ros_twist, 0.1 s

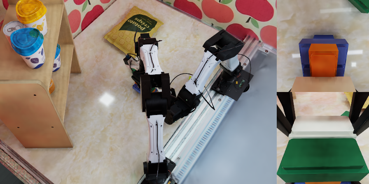R 222 -2 35, 93 -9 -35, -9 -100 1, 63. L 272 -6 80, 0 1 -100, -8 -100 -1, 63. Camera -135 607 1170, 31 -43 -85, -80 -59 1

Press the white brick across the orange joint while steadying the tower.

right_twist: {linear: {x: 0.000, y: 0.000, z: 0.000}, angular: {x: 0.00, y: 0.00, z: 0.00}}
right_gripper: {position: 0.056}
left_twist: {linear: {x: -0.020, y: 0.020, z: -0.068}, angular: {x: 0.17, y: 0.13, z: -0.04}}
left_gripper: {position: 0.050}
